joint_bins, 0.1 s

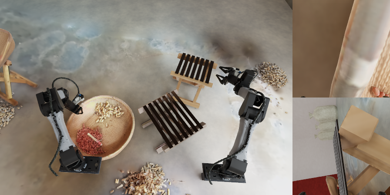R joints -19 157 115 23 -59 77, 648 -455 348, 74 65 -16, -17 -6 -98, 71. L joints 30 162 107 -37 9 56, 404 584 89, 5 -16 -99, -44 -89 12, 75. Camera -98 31 1202, 51 2 -86, 5 -100 1

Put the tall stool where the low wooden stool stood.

128 132 132 132 129 131 192 128 128 128 128 128 128 205
